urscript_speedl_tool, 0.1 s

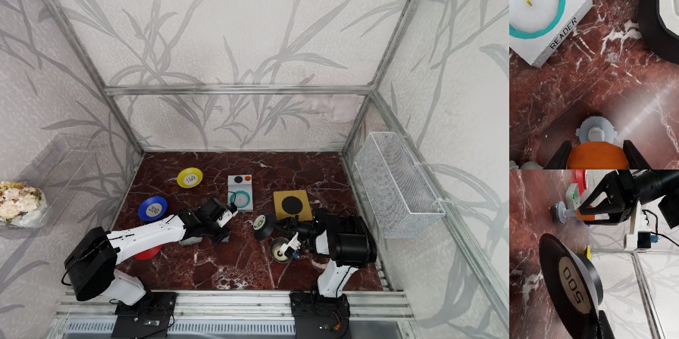R 72 802 368, -96 7 26, -7 -100 4, 3. L -134 831 353, 29 91 29, 70 0 -72, 43. Camera 905, -1 78 63, 100 1 0

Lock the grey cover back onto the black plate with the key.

speedl(in_tool([0.000, 0.000, 0.000, 0.00, 0.00, 0.00]), a=5) # right
rq_move(255) # right
speedl(in_tool([0.003, 0.000, -0.002, 0.00, 0.00, 0.00]), a=5) # left
rq_move(255) # left
